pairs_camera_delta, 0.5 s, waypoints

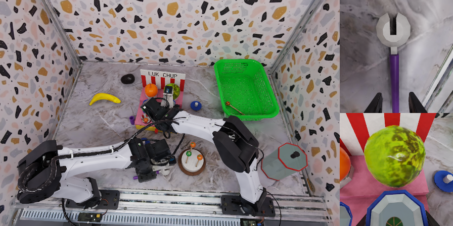R -2 -34 893, 16 -39 91, 98 14 -11, 55. L -87 242 787, 5 52 86, 24 83 -51, 31. Camera 843, 2 -53 -85

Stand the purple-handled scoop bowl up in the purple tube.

R: position x=-1 y=+10 z=-58 rotation rx=-18.2 ry=-9.0 rz=+7.2 grip=-6 | L: position x=+7 y=+6 z=+14 rotation rx=-1.4 ry=-5.6 rz=+3.6 grip=-1
